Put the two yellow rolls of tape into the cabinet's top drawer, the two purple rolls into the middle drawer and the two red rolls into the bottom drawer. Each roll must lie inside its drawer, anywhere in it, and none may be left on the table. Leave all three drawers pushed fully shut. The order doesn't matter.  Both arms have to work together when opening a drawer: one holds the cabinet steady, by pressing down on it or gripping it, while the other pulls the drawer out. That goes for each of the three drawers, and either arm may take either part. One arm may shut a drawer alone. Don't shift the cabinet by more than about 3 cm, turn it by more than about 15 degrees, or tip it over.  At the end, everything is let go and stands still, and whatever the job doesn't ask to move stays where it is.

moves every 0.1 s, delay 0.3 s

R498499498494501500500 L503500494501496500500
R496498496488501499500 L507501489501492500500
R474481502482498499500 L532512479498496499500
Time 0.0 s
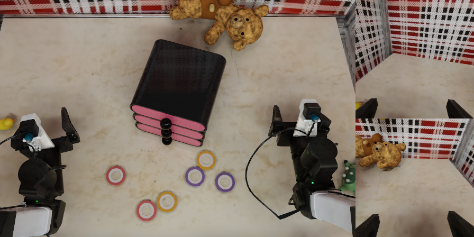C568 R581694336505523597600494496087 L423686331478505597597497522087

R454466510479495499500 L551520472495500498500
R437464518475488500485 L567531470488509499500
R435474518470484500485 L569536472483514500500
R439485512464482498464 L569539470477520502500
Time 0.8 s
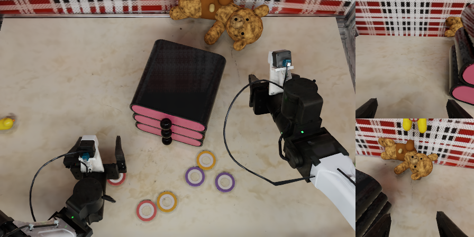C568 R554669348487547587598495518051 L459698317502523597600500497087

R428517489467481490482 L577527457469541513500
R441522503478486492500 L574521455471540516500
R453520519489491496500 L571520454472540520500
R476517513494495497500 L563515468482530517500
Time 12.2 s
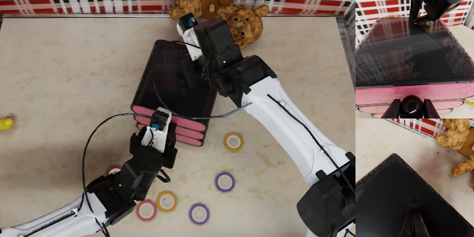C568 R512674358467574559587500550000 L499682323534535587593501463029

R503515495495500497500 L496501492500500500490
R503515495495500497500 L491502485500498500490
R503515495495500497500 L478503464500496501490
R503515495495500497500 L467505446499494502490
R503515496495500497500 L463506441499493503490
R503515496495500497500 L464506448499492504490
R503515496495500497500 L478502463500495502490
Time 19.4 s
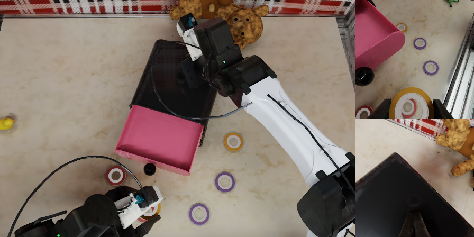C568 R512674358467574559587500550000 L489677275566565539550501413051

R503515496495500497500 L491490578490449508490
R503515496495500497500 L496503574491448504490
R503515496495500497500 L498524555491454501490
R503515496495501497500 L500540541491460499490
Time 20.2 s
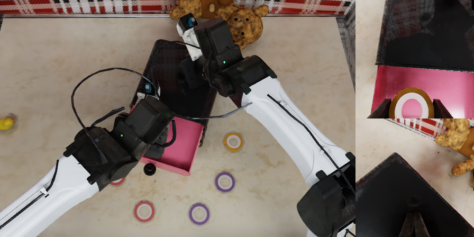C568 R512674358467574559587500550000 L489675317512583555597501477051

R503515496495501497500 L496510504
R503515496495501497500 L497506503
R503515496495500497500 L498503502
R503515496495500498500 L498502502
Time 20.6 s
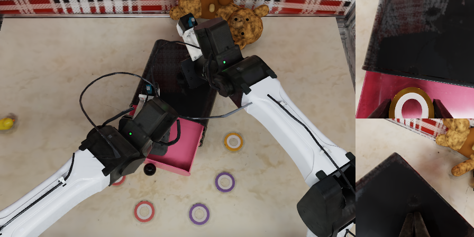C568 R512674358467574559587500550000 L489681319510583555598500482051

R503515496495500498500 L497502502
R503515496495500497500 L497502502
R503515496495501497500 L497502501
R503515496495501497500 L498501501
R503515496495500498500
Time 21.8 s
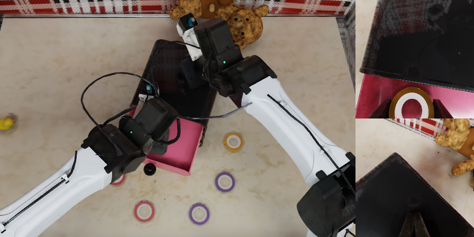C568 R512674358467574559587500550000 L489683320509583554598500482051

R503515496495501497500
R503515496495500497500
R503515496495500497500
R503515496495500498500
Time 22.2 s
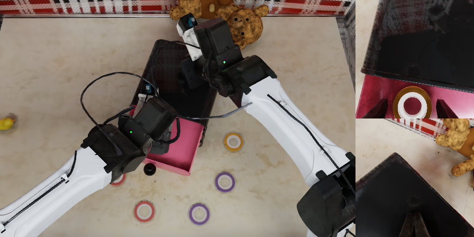C568 R512674358467574559587500550000 L489683320509583554598500483061

R503515496495501497500 L495488493499500502500
R503515496495501497500 L490476486497500503500
R503515496495500497500 L489452473498498503500
R503515496495500498500 L489433462500496502500
R503515496495500498500 L502444448503494500500
R503515496495501497500 L514467439504492498500
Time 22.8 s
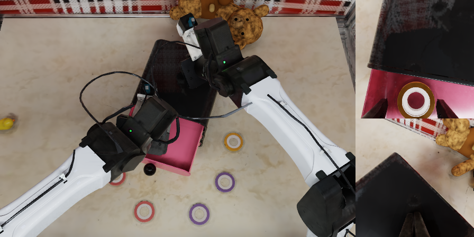C568 R512674358467574559587500550000 L487680319506585552599503483061

R503515496495501497500 L527502431502492497500
R503515496495500497500 L536520432502492496500
R503515496495500498500 L542536438501493495500
R503515496495500498500 L546547446501494495500
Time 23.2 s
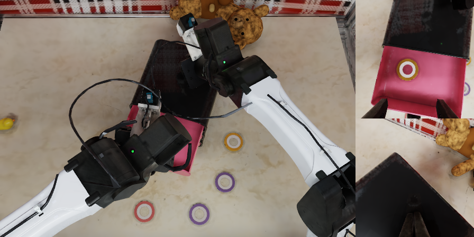C568 R512674358467574559587500550000 L492664303508582556599501483061

R503515496495501497500 L554557461501496495500
R503515496495501497500 L562560471501498494500
R503515496495501497500 L567559494503501494500
R503515496495500498500 L568559513503504494500
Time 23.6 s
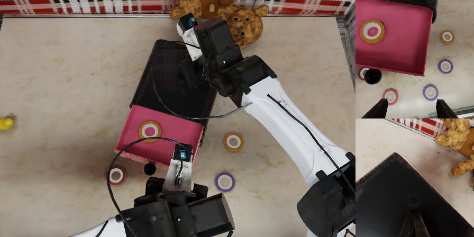C568 R512674358467574559587500550000 L507674282510582556598500482061

R502515496495500498500 L563550537505506495510
R503515496495500498500 L559538556506508496510
R503515496495501497500 L553523571506510496515
R503515496495500497500 L548517576506512496509
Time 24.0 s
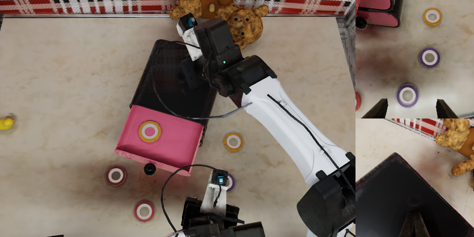C568 R512674358467574559587500550000 L525697278511583555598501479063

R503515496495501497500 L540514572505512497505
R503515496495500498500 L534514566505512498500
R503515496495500498500 L526514551504510498500
R503515496495500497500 L521513538502508498500
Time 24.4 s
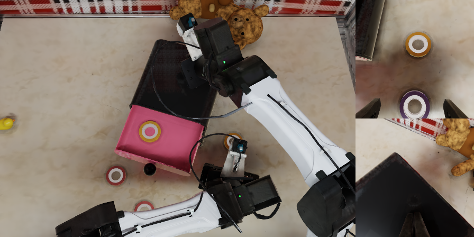C568 R512674358467574559587500550000 L538707302514579559597501476079

R503515496495501497500 L516515523501506498500
R503515496495501497500 L515517514501504497500
R503515496495500497500 L509520504500503498500
R503515496495500498500 L506521500499502499500
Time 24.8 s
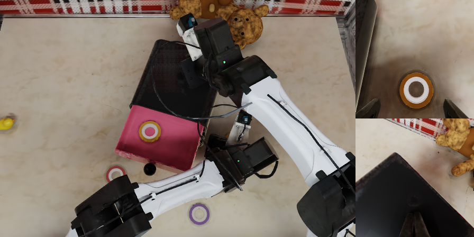C568 R512674358467574559587500550000 L543712320517577561596502471079

R503515496495500498500 L504516498
R503515496495501497500 L503514498
R503515496495501497500 L502513497
R503515496495501497500 L502512497
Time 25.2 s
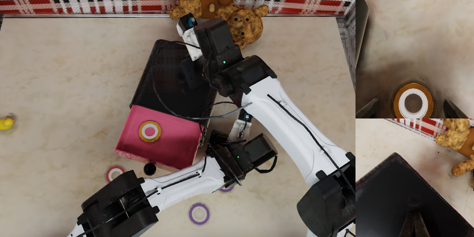C568 R512674358467574559587500550000 L545716322518576562596501470079

R503515496495500498500 L502512497
R502515496495500498500 L502512497
R503515496495500498500 L501511497
R503515496495501497500 L501507498
R503515496495501497500 L501502499
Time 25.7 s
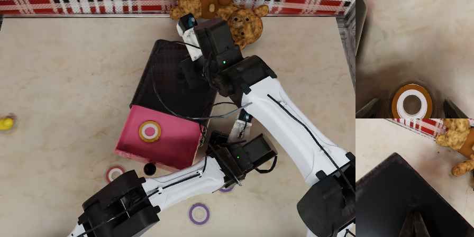C568 R512674358467574559587500550000 L545717322519576562595501470079

R503515496495500498500
R503515496495500498500
R503515496495500497500
R503515496495501497500
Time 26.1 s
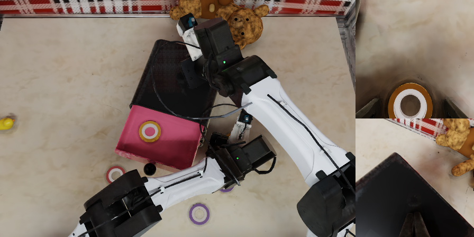C568 R512674358467574559587500550000 L545719322519577561595500469079

R503515496495501497500 L499501499500500501462
R503515496495500498500 L499501500500500501462
R503515496495500498500 L499501499500500501480
R503515496495500498500 L499501499500500501490
R503515496495501497500 L499501499500500501490
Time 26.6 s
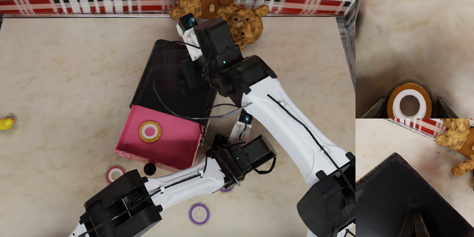C568 R512674358467574559587500550000 L546719322520577561595500469051

R503515496495500497500 L499501499500500501490
R503515496495501497500 L496491497
R503515496495500498500 L494481495499499502490
R503515496495500498500 L487469475
R503515496495500497500 L481456457498498501490
R503515496495501497500 L471448434497499500490
R503515496495501497500 L472439423498500498490
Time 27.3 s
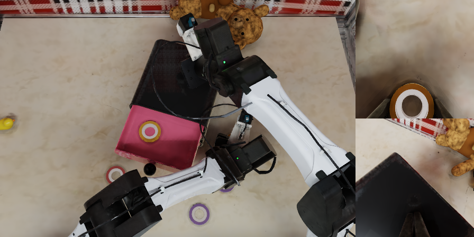C568 R512674358467574559587500550000 L545719322519577561595501469051

R503515496495501498500 L467436423498500497490
R503515496495500498500 L462439429498499498490
R503515496495500498500 L452441437497498500490
R503515496495500497500 L444441441497498502490
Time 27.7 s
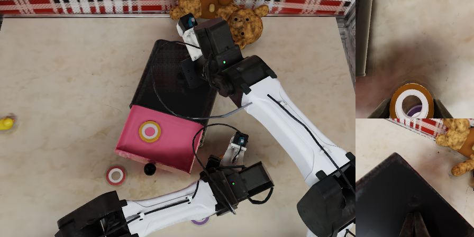C568 R512674358467574559587500550000 L536709300516582555594505465051

R503515496495501497500 L438434454496500503490
R503515496495501497500 L434428464496502503490
R503515496495501498500 L439428492496505503490
R503515496495500498500 L446431513494509502490
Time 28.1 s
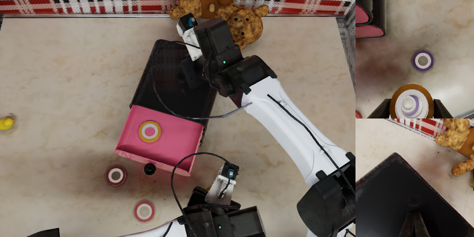C568 R512674358467574559587500550000 L524693278518584551592504461051

R503515496495500498500 L463439546495510500490
R503515496495501497500 L475447566497512497490
R503515496495501497500 L490472577500510495490
R503515496495500498500 L504493579502509494490
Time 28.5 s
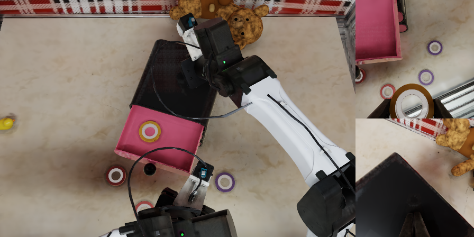C568 R512674358467574559587500550000 L507670280519587546590503457051

R503515496495500498500 L515522563502506495490
R503515496495500498500 L521534551504503494490
R503515496495501497500 L519529529505502493490
R503515496495501497500 L516522516505501493490
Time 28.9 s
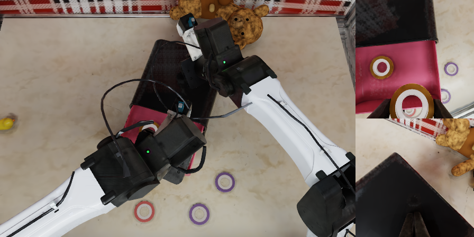C568 R512674358467574559587500550000 L501668304519588544590502457051

R503515496495501497500 L510512509504501494490
R503515496495500498500 L506508506502500496490
R503515496495500498500 L505501505502500497490
R503515496495500498500 L505496505502500496490
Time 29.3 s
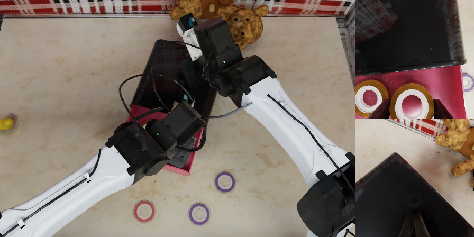C568 R512674358467574559587500550000 L503683312518588543590502456051

R503515496495501497500 L504494504502500497490
R503515496495501497500 L503494503502500497490
R503515496495501497500 L503494503502500497490
R503515496495500498500 L503494503502500497490
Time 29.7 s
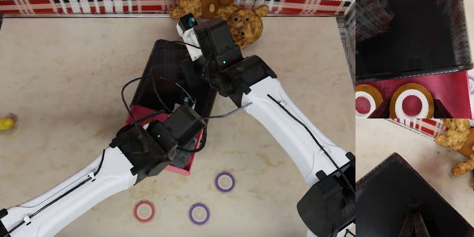C568 R512674358467574559587500550000 L504685313519588543590502456051

R503515496495500498500 L502494503501500497490
R503515496495500498500 L502495502
R503515496495501497500 L501495501
R503515496495501497500 L502495500
R503515496495500497500 L501496500
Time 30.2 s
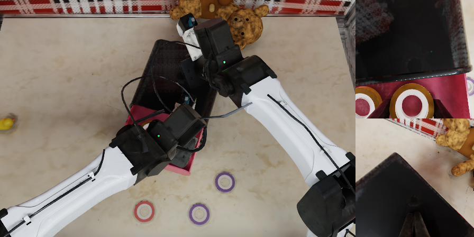C568 R512674358467574559587500550000 L504685313520588544590502456051

R503515496495500498500 L501496500
R503515496495500498500 L500496500
R503515496495501497500 L500496500
R503515496495501497500 L500496500
R503515496495500497500 L500496500
R503515496495500498500 L500496500
R503515496495500498500 L500496500
R503515496495501497500 L500497500
R503515496495500497500 L500498500
R503515496495500497500
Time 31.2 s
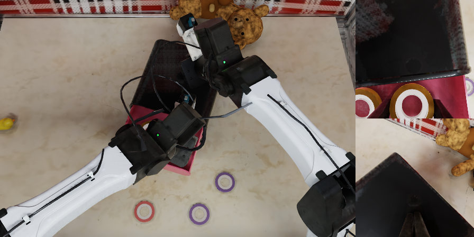C568 R512674358467574559587500550000 L505684313521588544590501456051

R503515496495500498500
R503515496495501497500
R503515496495500497500 L500499500500500500514
R503515496495500497500 L500499500501500500509
R503515496495500498500 L500499500500500500506
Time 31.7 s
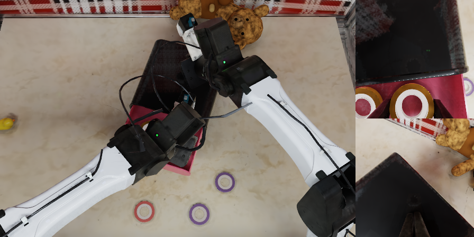C568 R512674358467574559587500550000 L505684313521587544590500456051

R503515496495501498500
R503515496495501497500
R503515496495501497500
R503515496495500498500
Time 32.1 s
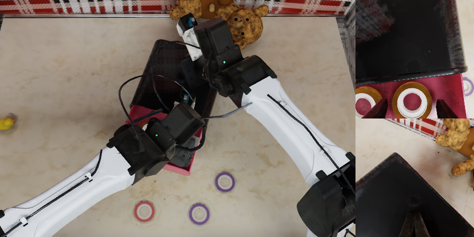C568 R512674358467574559587500550000 L505684313521587544590500456061

R503515496495500498500 L495493495498500502500
R503515496495500498500 L490486490496500505500
R503515496495501497500 L483461483506495501500
R503515496495501497500 L476441477516490496500
R503515496495500497500 L467444464524487491505
R503515496495500498500 L462459456527485489505
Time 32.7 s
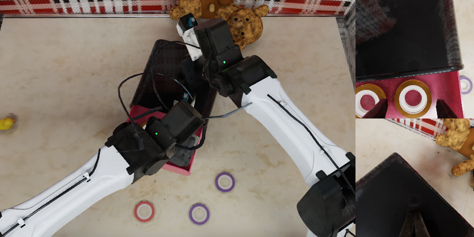C568 R512674358467574559587500550000 L504680313521587544590501456061

R503515496495500498500 L460497459527483489509
R503515496495501497500 L465518467529481487506
R503515496495501497500 L479540479524485488500
R503515496495501498500 L492546488521490487500
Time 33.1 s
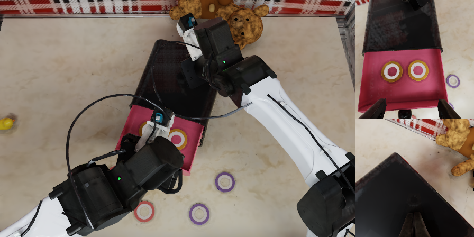C568 R512674358467574559587500550000 L495662299527572564592499462066

R503515496495500498500 L506538506513496491500
R503515496495500498500 L514529516506501496500
R503515496495501497500 L518508526504502496500
R503515496495501497500 L516503528503502499500
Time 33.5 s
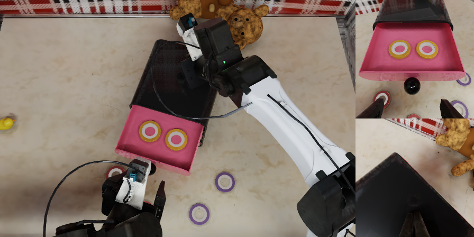C568 R512674358467574559587500550000 L487680288526555579595501468070

R503515496495501497500 L516500530506503499500
R503515496495500498500 L519497532509504497500
R503515496495500498500 L524492544513504495500
R503515496495500498500 L527490554515505494500
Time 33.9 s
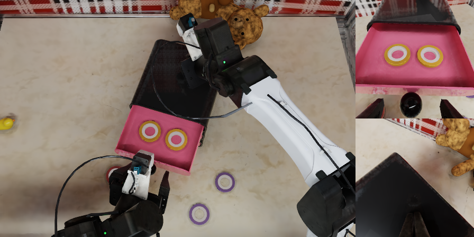C568 R512674358467574559587500550000 L490681296527551581595499469070

R503515496495501497500 L524495554514503496500
R503515496495501497500 L521497549512502496500
R503515496495501497500 L518497536507502497500
R503515496495500498500 L515497527503502498500
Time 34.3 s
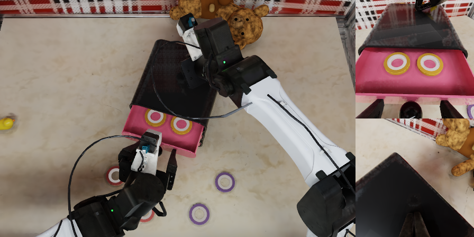C568 R512674358467574559587500550000 L494681309528544586595500469070

R502515496495500498500 L510497520502501499500
R503515496495500498500 L507499518501500499500
R503515496495501497500 L505501512
R503515496495501497500 L504502508
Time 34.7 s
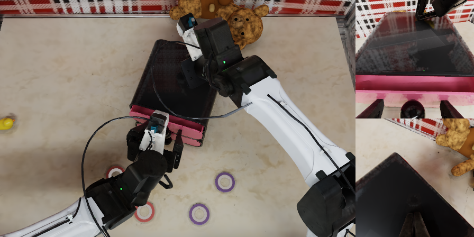C568 R512674358467574559587500550000 L497682320528539588595501469070

R503515496495500498500 L504502504
R503515496495500498500 L504503504
R503515496495500498500 L504503504
R503515496495501497500 L504502504
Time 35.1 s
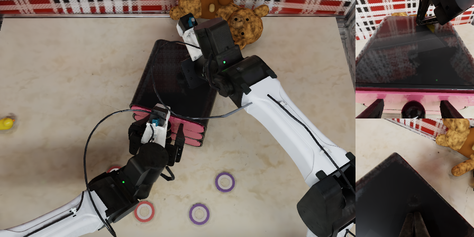C568 R512674358467574559587500550000 L498681323528539588595501469070

R503515496495501497500 L503502503
R503515496495500497500 L502500502
R503515496495500498500
R503515496495500498500
R503515496495500497500
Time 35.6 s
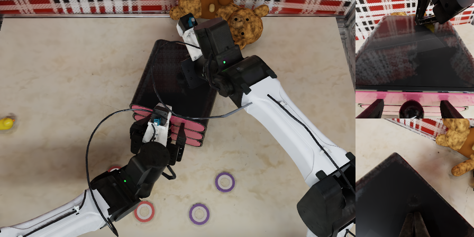C568 R512674358467574559587500550000 L499682324528539588595501469070

R503515496495501497500
R503515496495501498500
R503515496495501498500 L494498491501498500500
R503515496495500498500 L488496482501496500500
R503515496495500497500 L491498475502500498492
R503515496495500497500 L494502471503503496492
R503515496495501498500 L500523482503508495489
R503515496495501497500 L505539493504512495493
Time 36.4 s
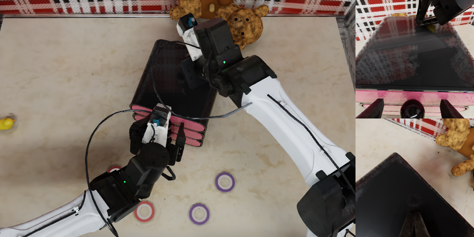C568 R512674358467574559587500550000 L498680322528537589595501469067

R503515496495501497500 L505542504501509499500
R503515496495500498500 L503535511499504502500
R503515496495500498500 L502517512499501502500
R503515496495500498500 L500512511499499502500
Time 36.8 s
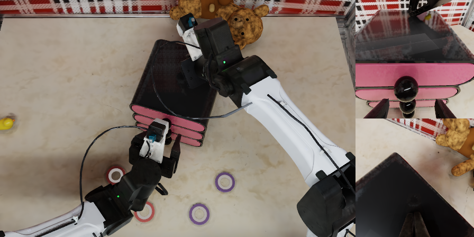C568 R512674358467574559587500550000 L499689318535535587593498463057

R503515496495501497500 L499507506
R503515496495500497500 L498505501
R503515496495501497500 L498503498
R503515496495500498500 L498503497
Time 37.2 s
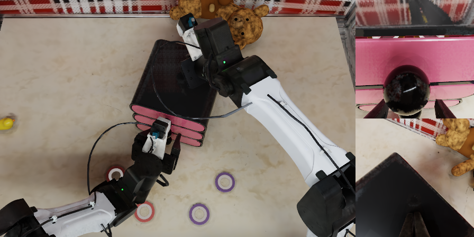C568 R512674358467574559587500550000 L499697323535537586593500462057

R503515496495500498500 L498503497
R503515496495500498500 L498503497
R503515496495501497500 L498503497
R503515496495500497500 L498503497
R503515496495500498500 L498503497
R503515496495500498500 L498503497
R503515496495500497500 L498503498
R503515496495501497500 L498503498
R503515496495501498500 L498502498
R503515496495501498500 L498501498
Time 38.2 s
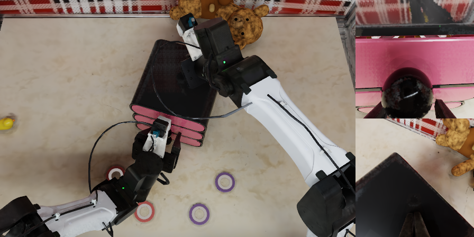C568 R512674358467574559587500550000 L499697323535537586593500462057

R503515496495500498500
R503515496495500497500
R503515496495500497500
R503515496495501497500
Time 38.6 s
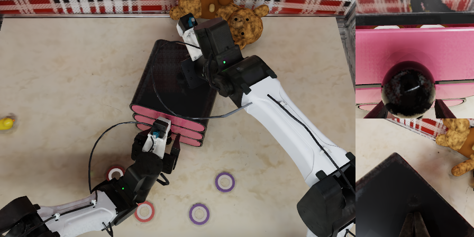C568 R512674358467574559587500550000 L498698323535539586593501462057

R503515496495501498500
R503515496495501498500
R503515496495500498500 L501500500500500500462
R503515496495500497500 L501500500500500500462
R503515496495500497500 L500500500500500500481
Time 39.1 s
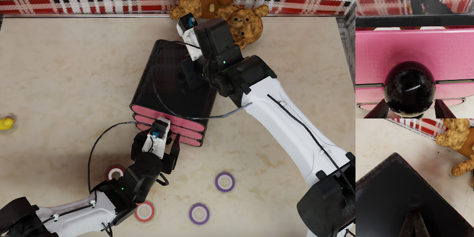C568 R512674358467574559587500550000 L498698322535538586593501462057

R503515496495501497500 L500500501500500500491
R503515496495501497500 L500500501500500500491
R503515496495501498500 L500500500500500500491
R503515496495500498500 L496500494500498500490
